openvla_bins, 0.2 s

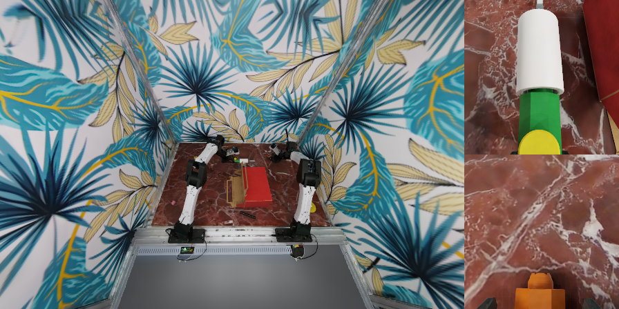R 327 17 1092, -54 5 84, 67 -58 47, 57. L 9 45 983, 70 46 55, -1 77 -64, 26. Camera 890, 2 -63 -78

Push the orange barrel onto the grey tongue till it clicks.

127 129 128 128 127 128 160 128 128 128 128 128 128 0
